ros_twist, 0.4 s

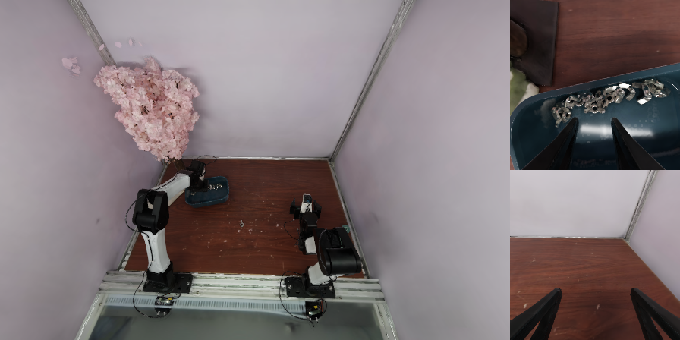R 363 -318 111, 97 -13 -22, -12 -99 7, 93. L 472 254 54, 36 7 -93, 2 -100 -7, 47. Camera -101 -86 930, 63 3 -77, 3 -100 -1

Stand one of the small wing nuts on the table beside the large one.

right_twist: {linear: {x: 0.000, y: 0.000, z: 0.000}, angular: {x: 0.00, y: 0.00, z: 0.00}}
right_gripper: {position: 0.093}
left_twist: {linear: {x: 0.000, y: 0.003, z: -0.017}, angular: {x: 0.01, y: -0.01, z: 0.00}}
left_gripper: {position: 0.048}
